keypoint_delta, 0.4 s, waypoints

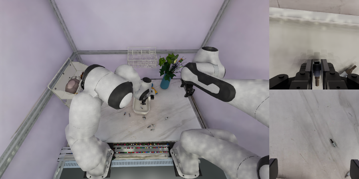R 356 574 455, 0 100 1, 0 1 -100, 85. L 82 858 532, -3 100 1, 2 1 -100, 10. Camera 893, 0 77 63, 100 0 0

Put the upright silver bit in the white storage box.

L501500502507500507508501486
